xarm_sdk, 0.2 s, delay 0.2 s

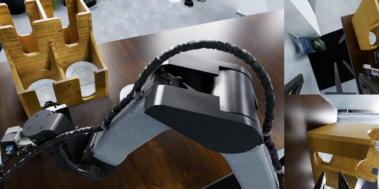R 312 105 64, 92 27 -30, 28 11 96, 23. L 278 361 313, 49 3 -87, 1 -100 -3, 93. Camera -83 7 554, 63 -21 -75, -21 -97 10
right.set_servo_cartesian([312.3, 105.0, 63.6, 107.2, 1.3, 107.1])
right.set_gripper_position(214)
left.set_servo_cartesian([278.0, 361.2, 313.4, -178.1, -29.1, -0.6])
left.set_gripper_position(850)

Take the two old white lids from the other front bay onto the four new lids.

right.set_servo_cartesian([317.2, 107.0, 68.9, 106.6, 0.3, 106.2])
right.set_gripper_position(206)
